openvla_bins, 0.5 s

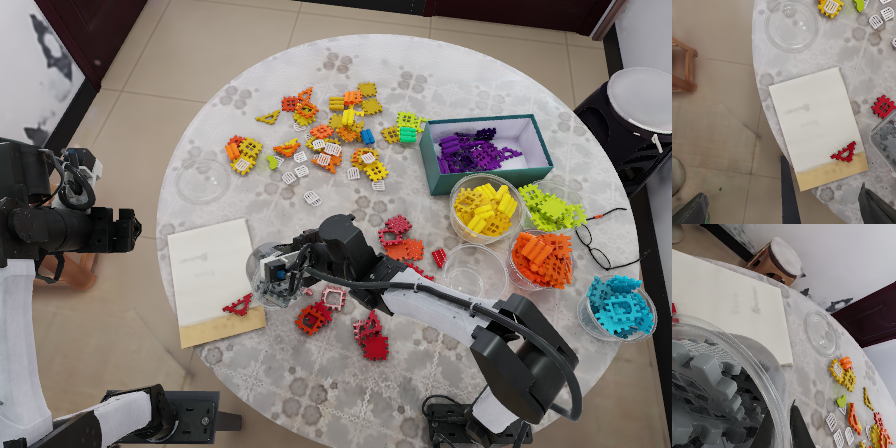R -109 53 826, -83 -12 55, -2 -97 -24, 8. L -368 7 672, 0 -1 100, 100 2 0, 92. Camera 927, 2 -44 -90

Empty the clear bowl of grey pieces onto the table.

134 141 121 191 93 115 0 128 128 128 128 128 128 255
